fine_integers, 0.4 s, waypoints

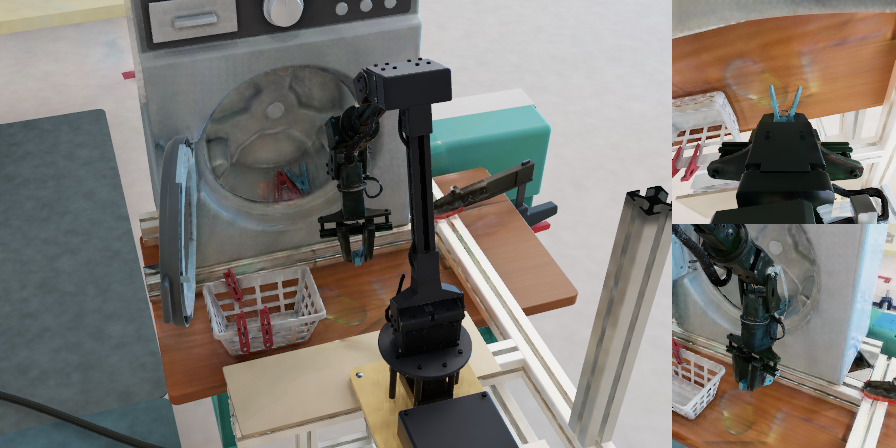R 252 -2 95, -28 -1 -96, -17 -98 6, 17. Camera -645 296 915, 74 -22 -63, -29 -96 0
25187,-196,9451,30629,-2831,-4398,1746

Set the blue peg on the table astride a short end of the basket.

23561,3043,12168,29584,-2008,-9308,1079
